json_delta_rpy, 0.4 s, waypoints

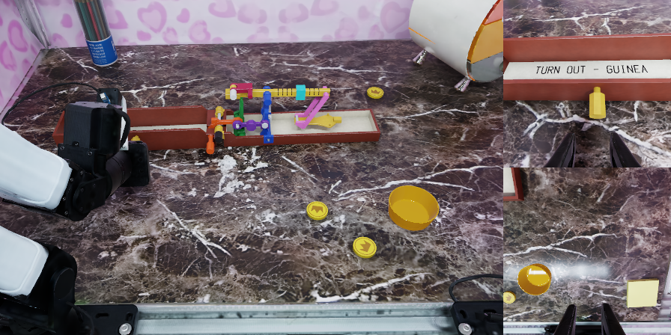R 251 -318 197, 20 -1 -98, -1 -100 1, 20. L 294 267 45, 83 5 -55, 5 -100 -2, 32. Camera -219 45 540, 70 1 -72, 0 -100 -2

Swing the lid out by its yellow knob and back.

{"right": {"position": {"x": 1.6, "y": 0.9, "z": -1.1}, "rotation": {"roll": 0.2, "pitch": 0.0, "yaw": 0.2}, "grip": 0.21}, "left": {"position": {"x": 20.6, "y": -3.1, "z": 0.9}, "rotation": {"roll": -0.8, "pitch": -3.1, "yaw": -0.5}}}
